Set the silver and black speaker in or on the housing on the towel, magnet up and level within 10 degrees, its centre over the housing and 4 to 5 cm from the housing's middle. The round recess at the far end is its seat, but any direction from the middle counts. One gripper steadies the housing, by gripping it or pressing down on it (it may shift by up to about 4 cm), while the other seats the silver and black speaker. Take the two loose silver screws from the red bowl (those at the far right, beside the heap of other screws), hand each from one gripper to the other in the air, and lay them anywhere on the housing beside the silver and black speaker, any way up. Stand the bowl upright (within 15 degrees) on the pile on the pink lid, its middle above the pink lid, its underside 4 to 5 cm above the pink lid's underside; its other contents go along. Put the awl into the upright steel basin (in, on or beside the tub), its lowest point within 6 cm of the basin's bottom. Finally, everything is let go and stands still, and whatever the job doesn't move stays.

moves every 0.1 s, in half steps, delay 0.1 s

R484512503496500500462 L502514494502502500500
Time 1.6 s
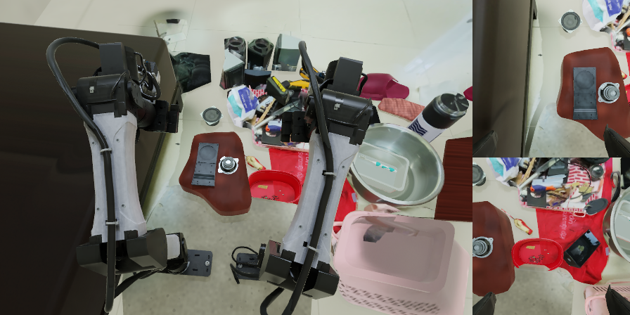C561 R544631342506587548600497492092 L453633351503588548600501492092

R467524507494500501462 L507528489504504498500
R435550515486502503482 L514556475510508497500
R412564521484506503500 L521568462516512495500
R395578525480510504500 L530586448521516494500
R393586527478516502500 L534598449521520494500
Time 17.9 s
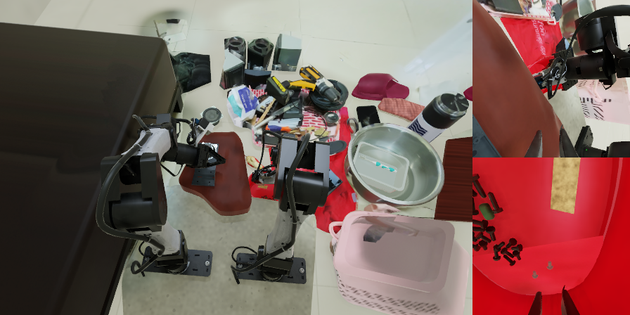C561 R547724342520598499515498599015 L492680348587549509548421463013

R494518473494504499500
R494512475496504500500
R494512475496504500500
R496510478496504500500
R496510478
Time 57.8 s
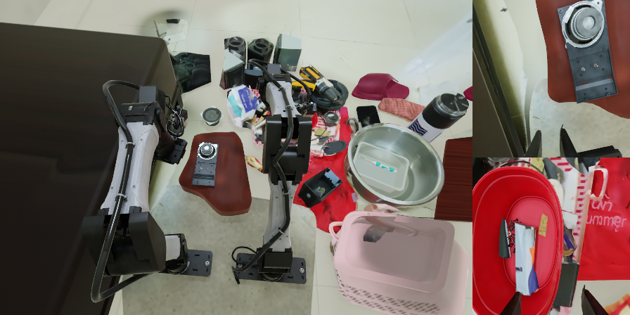C561 R547693392540590516501516401049 L458667343507598519594499467014

R461512461483368517500
R461506461486358519500
R455504464488352521500
R449508466490348521500
R444510469494346524500
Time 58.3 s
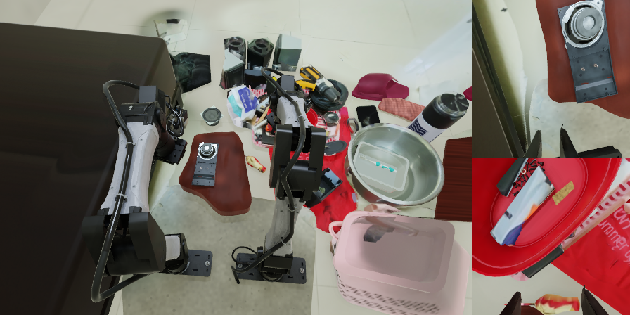C561 R542695386512596527568512427049 L458667343507598519594499467014

R441510465496346526500
R441508467500346528500
R443510483506350529500
R445518487507356531500
R449524488508370529500
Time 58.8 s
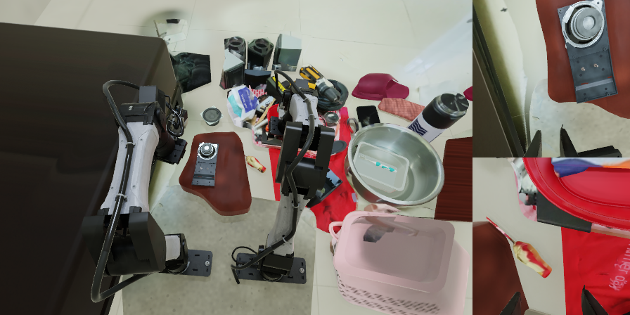C561 R535697378478597511598522504049 L458667343507598519594499467014

R455526492512384529500
R458530492512404525500
R458534494510420523500
R456550492508444519500
R448566494507462517500
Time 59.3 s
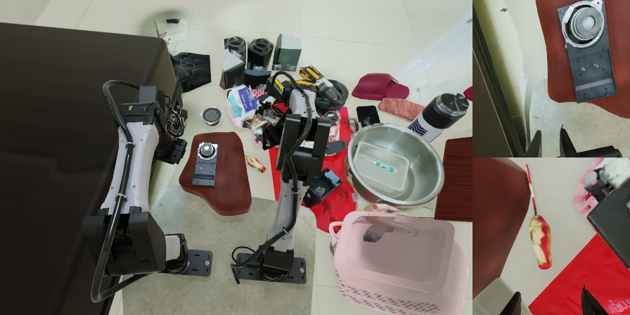C561 R530702375466594492575532558049 L458667343507598519594499467014

R449564490503478514500
R454564478495486514500
R464546477493492513500
R472530480493496513500
R475522484495496512500
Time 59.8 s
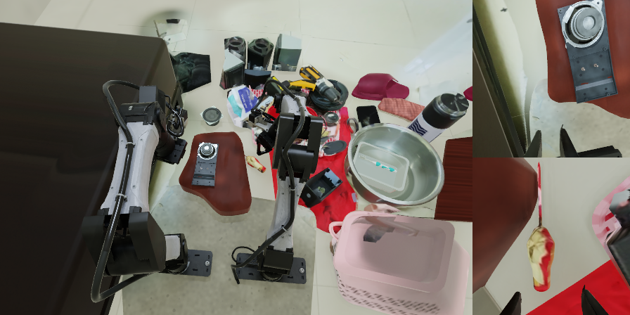C561 R526710375465593491567531568049 L458667343507598519594499467014

R477520486495496512500
R477520484495496512500
R477520484495496512500
R479516488495496510500
R487510493497498508500
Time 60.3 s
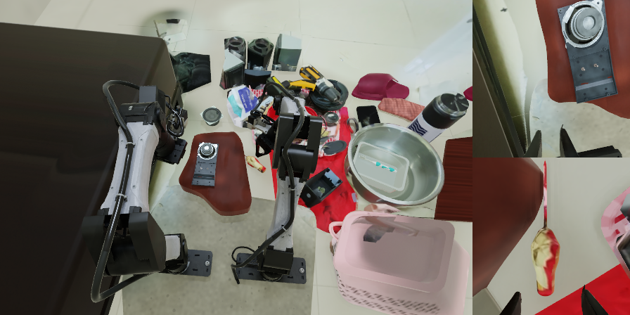C561 R524712373463592490565534568049 L458667343507598519594499467014

R492504497
hold
hold
hold
hold
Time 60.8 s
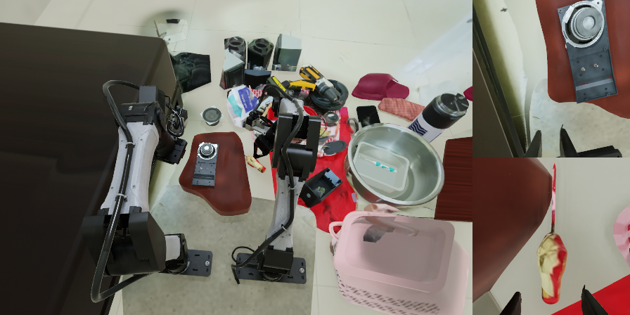C561 R522713373460591489564536568049 L458667343507598519594499467014

R494518498
R487536493
R481544488496502500500
R477546486494504499500
R479542490496504500500
R481538490496504500500
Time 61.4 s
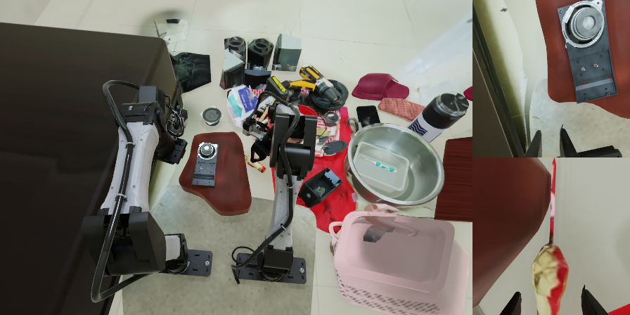C561 R520720372460591490563535570049 L458667343507598519594499467014

R487522493496504500500
R492510495496506500500
R496502500496506500500
hold
hold
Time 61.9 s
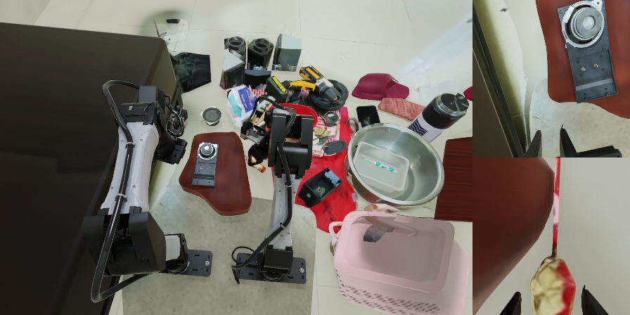C561 R518724371460591489563536569049 L458667343507598519594499467014

hold
hold
hold
hold
R502498504
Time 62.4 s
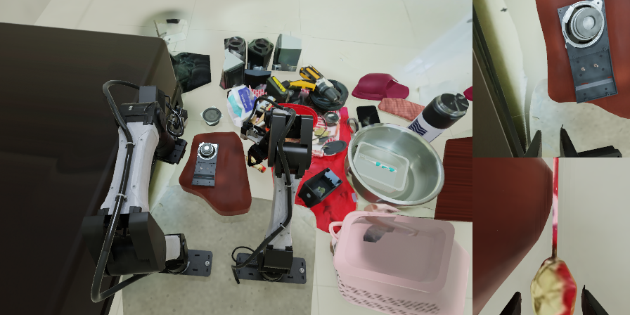C561 R518724371460591489565536567049 L458667343507598519594499467014

R502498504
R500502504502498500494
R498506504502498500494
R498506504
R500504504
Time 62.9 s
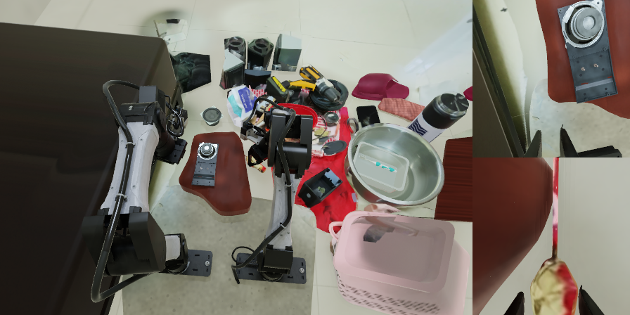C561 R517725370460591488565537567044 L458667343507598519594499467014

R500500504
R500500504
R500500504
R500500504
R500500504
R500500504
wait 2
R502500502502500498495
R502500502502500498495
R500500498500500500490
R502500496498500500490
